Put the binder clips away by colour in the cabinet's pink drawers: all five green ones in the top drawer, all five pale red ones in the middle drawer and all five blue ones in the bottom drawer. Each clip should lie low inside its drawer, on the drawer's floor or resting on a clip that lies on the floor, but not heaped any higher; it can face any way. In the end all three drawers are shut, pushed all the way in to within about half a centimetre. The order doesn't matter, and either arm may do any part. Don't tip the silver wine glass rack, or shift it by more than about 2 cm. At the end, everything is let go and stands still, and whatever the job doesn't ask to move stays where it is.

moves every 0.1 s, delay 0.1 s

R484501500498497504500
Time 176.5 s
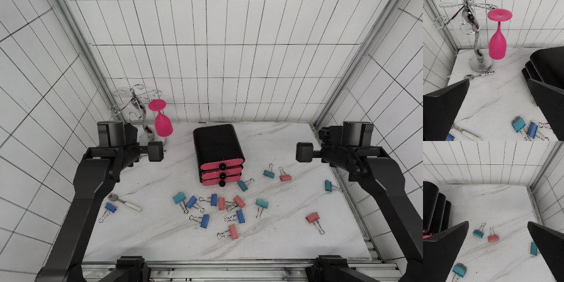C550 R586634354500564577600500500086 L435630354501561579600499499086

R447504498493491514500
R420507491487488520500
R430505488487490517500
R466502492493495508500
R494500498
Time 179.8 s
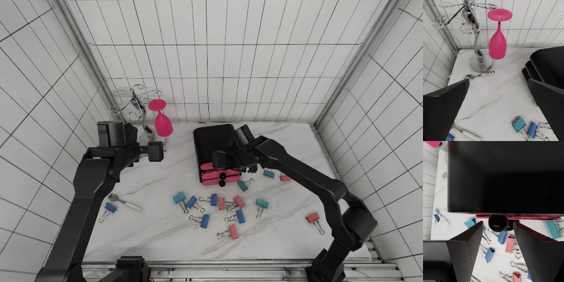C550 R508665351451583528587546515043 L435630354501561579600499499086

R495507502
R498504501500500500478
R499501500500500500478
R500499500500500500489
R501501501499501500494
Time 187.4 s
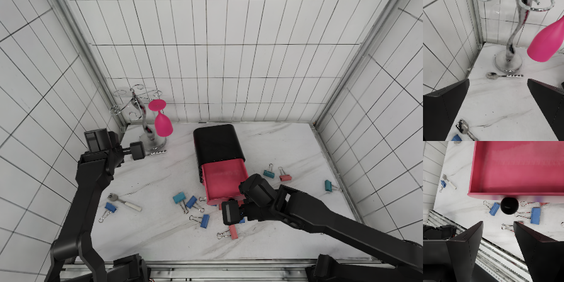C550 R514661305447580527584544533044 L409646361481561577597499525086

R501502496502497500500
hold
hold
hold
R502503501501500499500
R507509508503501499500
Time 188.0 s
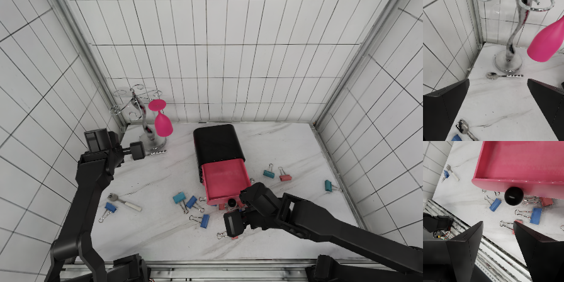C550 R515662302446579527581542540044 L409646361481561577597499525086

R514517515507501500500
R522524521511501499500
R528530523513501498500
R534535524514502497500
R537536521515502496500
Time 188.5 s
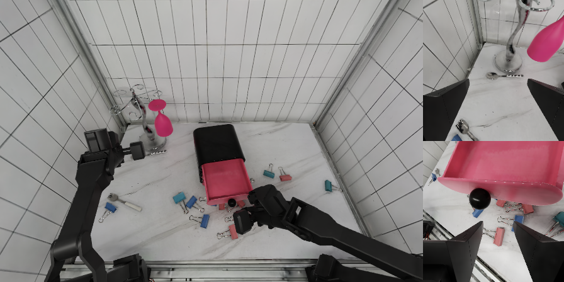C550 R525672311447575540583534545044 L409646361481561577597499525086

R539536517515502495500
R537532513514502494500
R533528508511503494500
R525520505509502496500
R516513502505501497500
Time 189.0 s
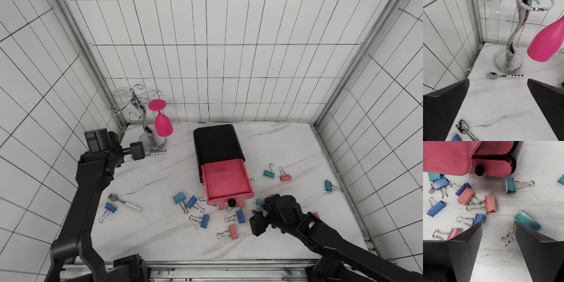C550 R542688318455568558586516547044 L409646361481561577597499525086

R506506500
R501502500
hold
hold
hold
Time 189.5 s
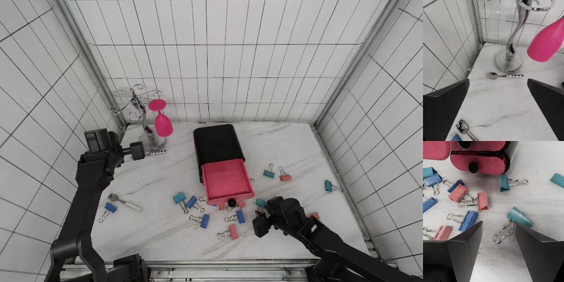C550 R545690318456567560587514548044 L409646361481561577597499525086

hold
R500500502
R497500509502500499500
R493500519504500498500
R491501526506499497500
R491503531507499497500
R492507531507499496500
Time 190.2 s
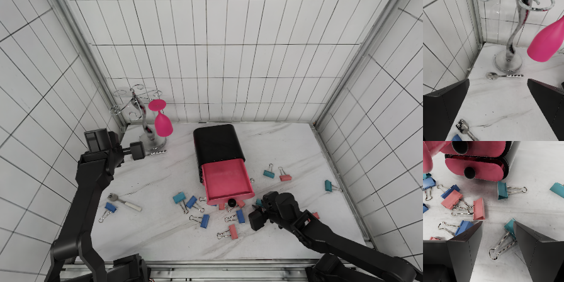C550 R542691326458565564587509549044 L409646361481561577597499525086

R493508529506499496500
R495508524505499497500
R497506515503500498500
R498502506
hold
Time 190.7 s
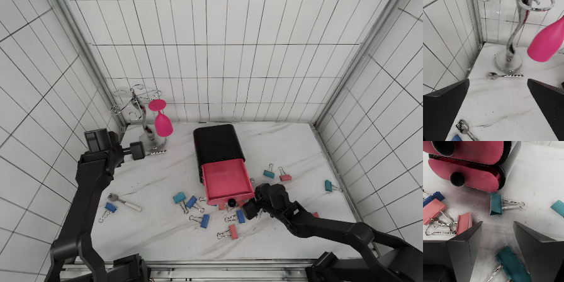C550 R540695337460561568586500550044 L409646361481561577597499525086

hold
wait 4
R497504504
R495507509
R494508511
R493508511
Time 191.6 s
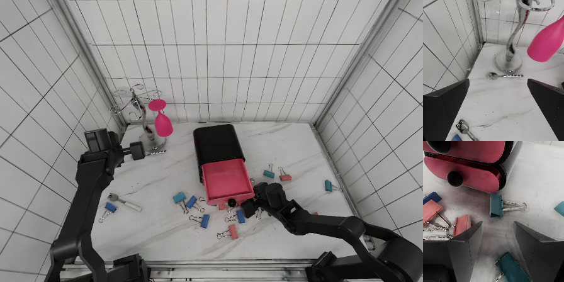C550 R539697339461562568586500550044 L409646361481561577597499525086

R494508511
R494508511
R494508510
R495508509500501500500
R496504506
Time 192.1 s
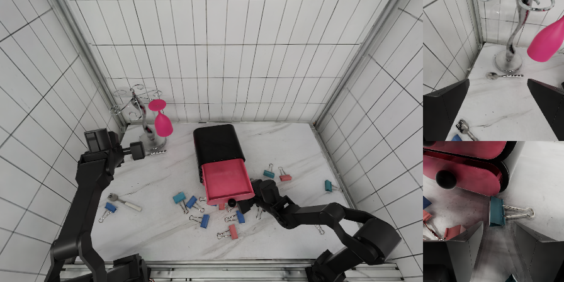C550 R535701345461562568587500550044 L409646361481561577597499525086

R497504505
R497504505
R498502504500500501467
R500501501500500500467
R501502499500500500480
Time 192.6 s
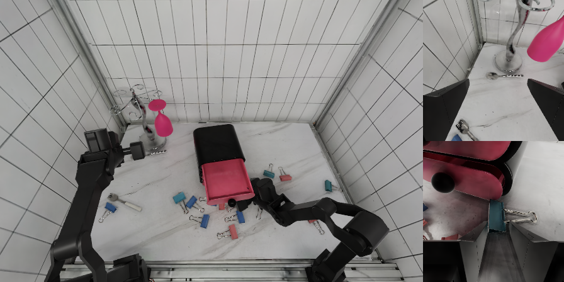C550 R533702347460561569587500550026 L409646361481561577597499525086

R502503498499500499492
R501503498499500500492
R501502499500500500492
R503497496
R504492493
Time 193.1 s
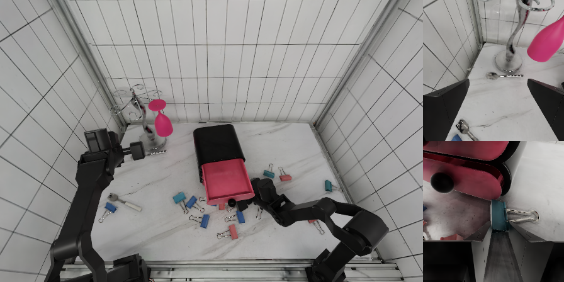C550 R534702347460560569587500550020 L409646361481561577597499525086

R505488492
R504487493
R504486493
R504486493
R502491496
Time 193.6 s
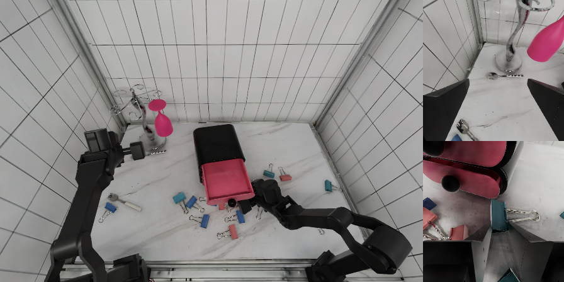C550 R536697343461561568587500550020 L409646361481561577597499525086

R500496499
R500497501
hold
R499498501
hold
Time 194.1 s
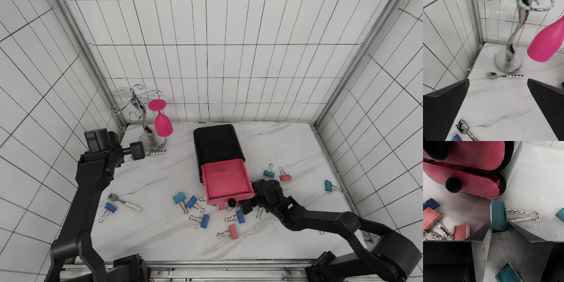C550 R537696342461561569587500550020 L409646361481561577597499525086

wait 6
R503498499499501500490
R511494496499502500490
R521491491500504500490
R529490485500506500490
R534490482499507499490
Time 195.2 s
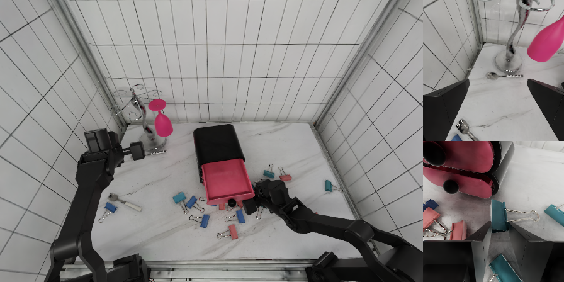C550 R542692340463561570589500546020 L409646361481561577597499525086

R535493480499507499490
R533497479499507500490
R529500480500507500490
R522502484500505500490
R513502490
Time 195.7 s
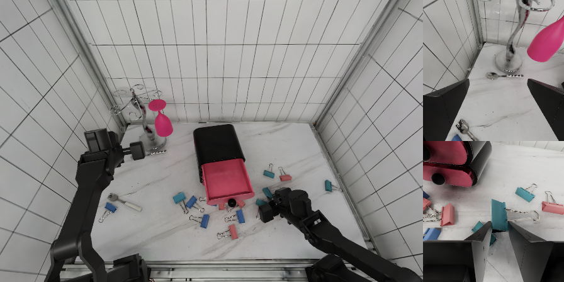C550 R558689330472561574593500535020 L409646361481561577597499525086

R506501496
hold
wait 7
R499498501
R496494504499501500490
R493487509
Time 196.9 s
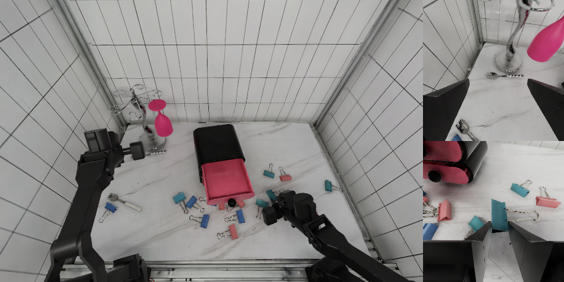C550 R560689329473562574594500534020 L409646361481561577597499525086

R489480513498501500490
R485475515497501500490
R483471517497502500490
R480468518496502500490
R478466518496502500490
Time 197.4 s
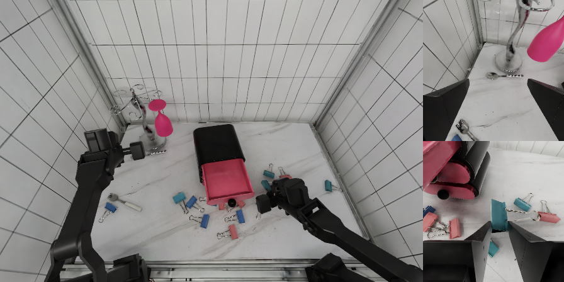C550 R553678336475565572595501532020 L409646361481561577597499525086

R476463518497502500490
R475464516497502499490
R475464514497502499490
R474464512497502499490
R475467510497501499490
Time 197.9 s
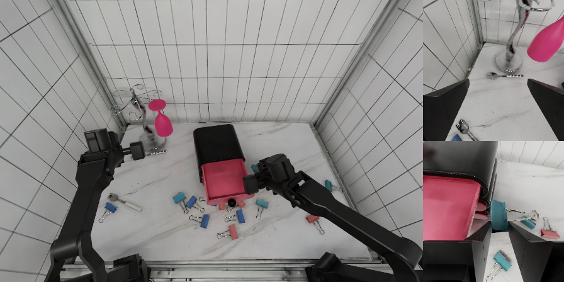C550 R540660344478569569596502529020 L409646361481561577597499525086

R477470508498501500490
R480474506498501500490
R483476504498502499490
R486481502
R490487502
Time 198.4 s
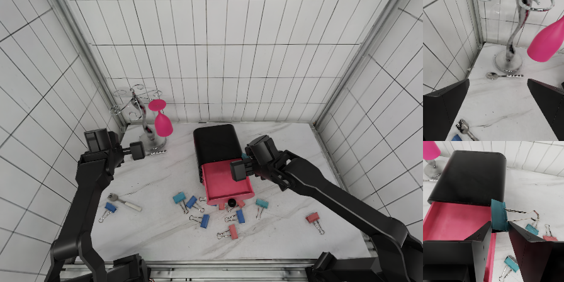C550 R530647347480572566596501528020 L409646361481561577597499525086

R493493501
R497497500
hold
hold
hold
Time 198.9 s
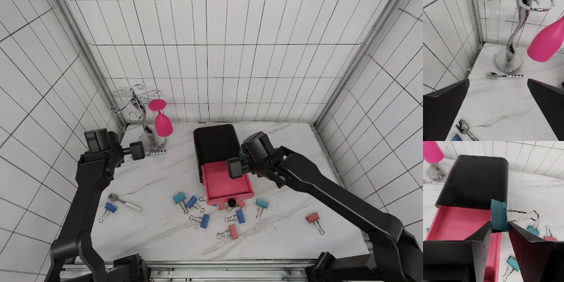C550 R528645347480572566596501527020 L409646361481561577597499525086

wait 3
R484505497499498499490
R449517487499491499490
R422529473499486499490
R432527472499487499490
R468513485499494499490
R494502498
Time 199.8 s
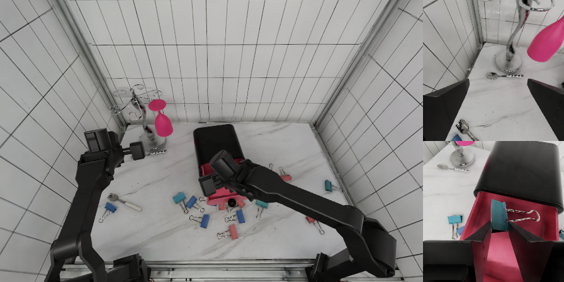C550 R503654338472574561591500542020 L409646361481561577597499525086

R501498501
hold
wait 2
R498504504
R496508507
R495511509
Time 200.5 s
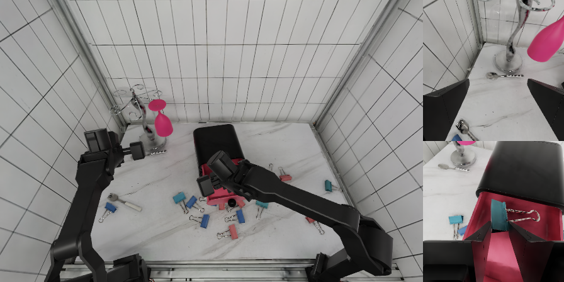C550 R502655339472574561591500542020 L409646361481561577597499525086

R494513509
R495511508
R495510508
R495511508
R494511509
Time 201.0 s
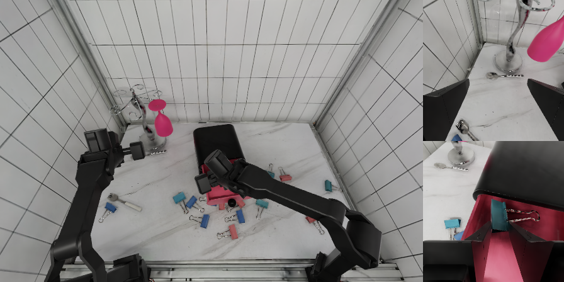C550 R500661343472574561591500541020 L409646361481561577597499525086

R494512509
R495510508
R497508507
R497505505
R498503503501500500514
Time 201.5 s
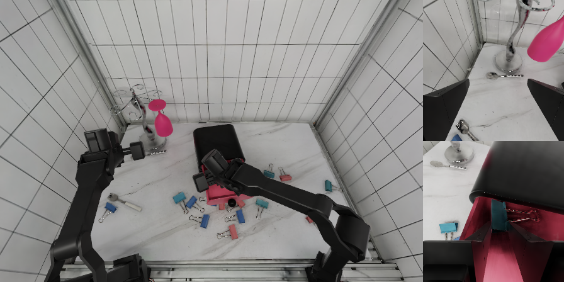C550 R498665347472574561591500541020 L409646361481561577597499525086

R499501501501500500514
R500501499500499500510
hold
R502496496
R503492492
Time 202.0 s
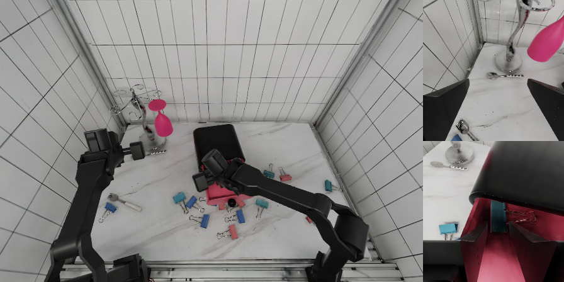C550 R497666347472574561591500542031 L409646361481561577597499525086

R505489490
R505489490
R505490491
R505490491
R506489491
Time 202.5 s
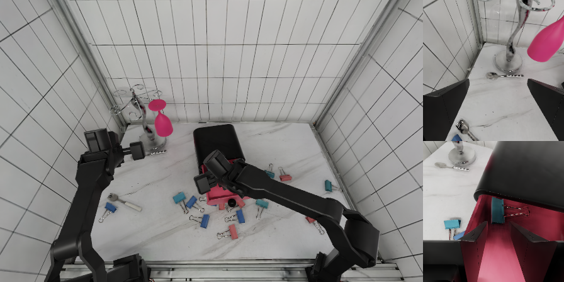C550 R499660343472574561591500542031 L409646361481561577597499525086

R505490491
R505490492500500500537
R505490491500500500537
R504491492500500500523
R502495496
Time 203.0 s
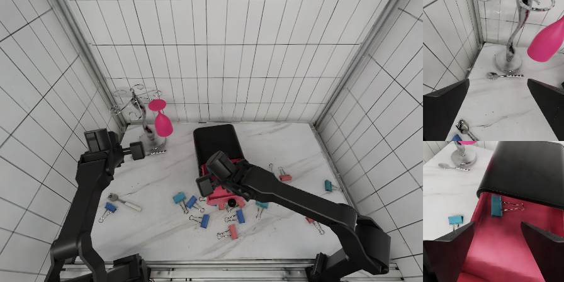C550 R502655339472574561590499543068 L409646361481561577597499525086

R500498499
hold
hold
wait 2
R516501505498506500500
R552502516496518502500
